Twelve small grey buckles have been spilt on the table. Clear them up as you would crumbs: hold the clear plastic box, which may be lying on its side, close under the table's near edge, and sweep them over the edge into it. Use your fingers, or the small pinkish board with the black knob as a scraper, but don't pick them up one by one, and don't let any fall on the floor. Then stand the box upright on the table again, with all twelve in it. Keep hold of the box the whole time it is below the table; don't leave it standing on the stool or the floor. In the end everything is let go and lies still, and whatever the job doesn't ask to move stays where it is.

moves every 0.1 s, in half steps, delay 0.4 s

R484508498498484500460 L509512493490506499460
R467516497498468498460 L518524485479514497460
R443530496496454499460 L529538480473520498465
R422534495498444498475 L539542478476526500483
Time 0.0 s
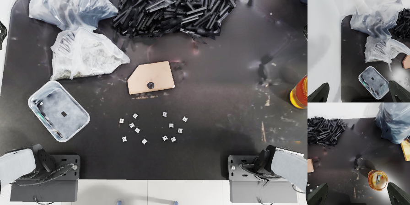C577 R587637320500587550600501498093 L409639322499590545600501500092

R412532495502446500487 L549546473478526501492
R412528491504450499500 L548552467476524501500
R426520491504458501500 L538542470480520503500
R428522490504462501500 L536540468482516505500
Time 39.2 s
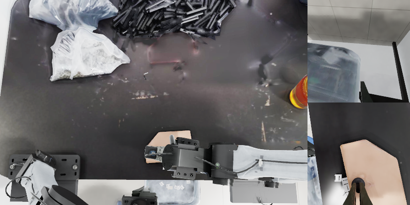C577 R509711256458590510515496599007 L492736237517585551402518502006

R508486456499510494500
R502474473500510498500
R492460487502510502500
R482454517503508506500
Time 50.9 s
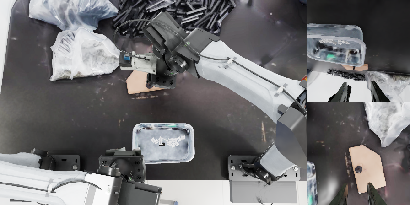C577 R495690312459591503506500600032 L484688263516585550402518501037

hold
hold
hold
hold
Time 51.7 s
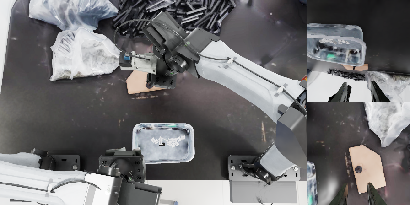C577 R495690312459591503506500600032 L484688263516585550402518501037

hold
hold
hold
hold
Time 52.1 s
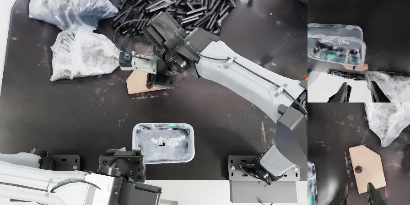C577 R495690312459591503506500600032 L484688263516585550402518501037

done
